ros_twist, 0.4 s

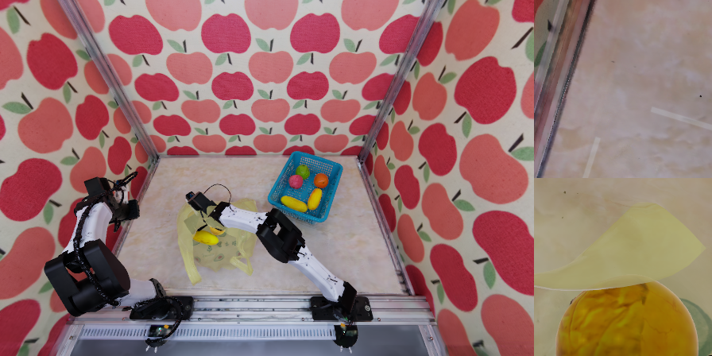R 328 243 52, 34 57 -75, 74 -65 -16, 93. L 299 464 152, 46 15 -88, 29 -96 -1, 28. Camera -129 -59 879, 64 1 -77, 0 -100 -1

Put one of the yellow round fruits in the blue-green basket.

right_twist: {linear: {x: 0.016, y: 0.026, z: -0.034}, angular: {x: 0.00, y: 0.00, z: 0.00}}
right_gripper: {position: 0.094}
left_twist: {linear: {x: 0.000, y: 0.000, z: 0.000}, angular: {x: 0.00, y: 0.00, z: 0.00}}
left_gripper: {position: 0.028}
